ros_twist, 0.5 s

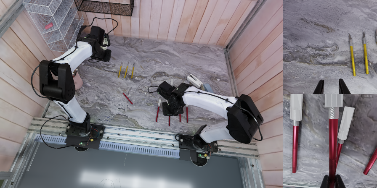R 129 -143 51, -1 0 -100, 15 -99 0, 7. L 405 260 142, 48 -4 -88, -11 -99 -1, 20. Camera -192 -1 850, 47 3 -88, 11 -99 2

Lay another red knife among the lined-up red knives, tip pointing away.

right_twist: {linear: {x: -0.011, y: -0.050, z: -0.045}, angular: {x: -0.01, y: 0.01, z: -0.17}}
right_gripper: {position: 0.000}
left_twist: {linear: {x: 0.000, y: 0.000, z: 0.000}, angular: {x: 0.00, y: 0.00, z: 0.00}}
left_gripper: {position: 0.021}
